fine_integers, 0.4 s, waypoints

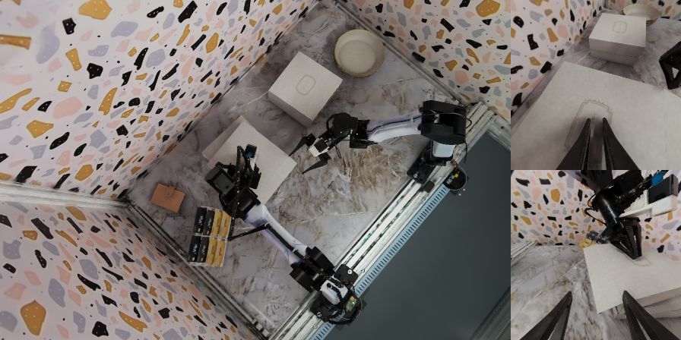R 373 44 144, 26 96 -12, 96 -25 7, 69. L 503 137 147, 27 -72 -63, -94 -34 -1, 16. Camera 367 282 1164, 10 -13 -99, -79 -62 0
37282,4372,14392,-14776,-12119,-13770,6876,50305,13710,14695,20178,-14285,9643,1610

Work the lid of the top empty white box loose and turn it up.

37167,4341,14731,-14793,-12089,-13826,6998,50155,13787,13430,20471,-14281,9145,1600
